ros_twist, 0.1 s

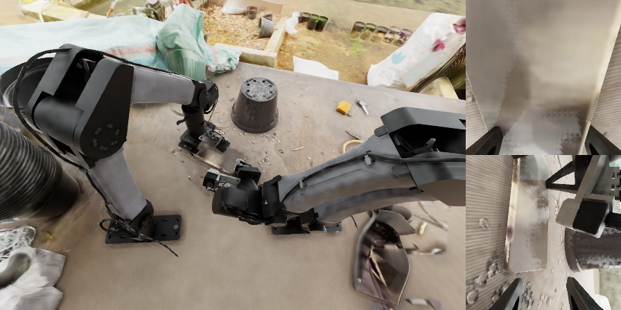R 158 -42 58, 87 16 -46, 49 -26 83, 46. L 272 85 19, 0 0 -100, -87 50 1, 80. Camera -97 0 560, 52 -5 -85, -5 -100 3

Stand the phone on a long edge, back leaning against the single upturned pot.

right_twist: {linear: {x: -0.006, y: 0.001, z: -0.002}, angular: {x: 0.00, y: 0.00, z: 0.00}}
right_gripper: {position: 0.046}
left_twist: {linear: {x: 0.007, y: -0.002, z: 0.020}, angular: {x: 0.17, y: 0.30, z: 0.00}}
left_gripper: {position: 0.076}
